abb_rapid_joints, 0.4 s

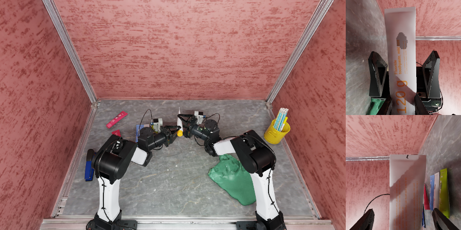R joints 26 128 65 62 -29 91, 469 26 141, 56 83 -2, -2 -1 -100, 75. L joints -21 117 46 69 36 -89, 415 32 142, 54 -84 -4, 3 -3 100, 25. Camera -113 64 898, 64 0 -77, 0 -100 1
T_ROB_R: MoveAbsJ [26.3,127.6,65.2,61.9,-28.8,91.2], vmax, fine, tool0;
T_ROB_R: g_MoveTo 75.5;
T_ROB_L: MoveAbsJ [-21.1,116.7,45.9,68.6,35.7,-89.3], vmax, fine, tool0;
T_ROB_L: g_MoveTo 25.3;

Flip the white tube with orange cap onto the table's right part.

T_ROB_R: g_MoveTo 71.2;
T_ROB_L: MoveAbsJ [-21.1,116.7,45.9,68.6,35.5,-89.3], vmax, fine, tool0;
T_ROB_L: g_MoveTo 0.0;
